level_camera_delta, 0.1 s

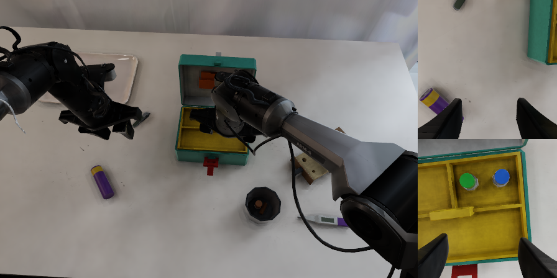R 46 590 358, 1 96 26, 97 5 -23, 66. L -190 549 332, 22 97 4, 97 -22 -10, 49. Camera 693, 0 87 50, 100 -1 0

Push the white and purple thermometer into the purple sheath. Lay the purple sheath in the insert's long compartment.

R525492485499515506499 L496508491500518504501
